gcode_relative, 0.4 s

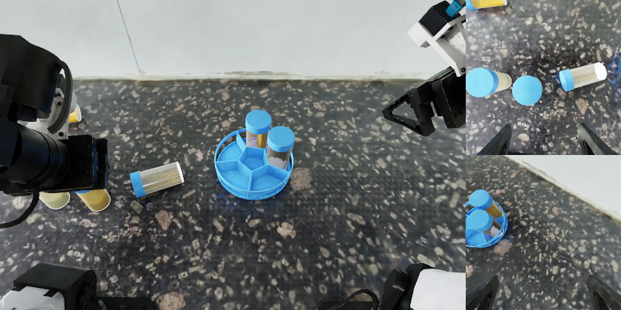R 285 -264 197, 54 39 -75, 58 -82 -1, 94. L 174 231 155, 44 8 -90, 12 -99 -2, 71. Camera -78 -1 547, 59 2 -81, 2 -100 -1

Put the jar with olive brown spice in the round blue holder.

T1 G91 G1 X0.0 Y0.0 Z0.0 A0.0 B0.0 C0.0 S94.3
T2 G91 G1 X0.7 Y29.7 Z-8.1 A0.6 B3.9 C-0.2 S71.8
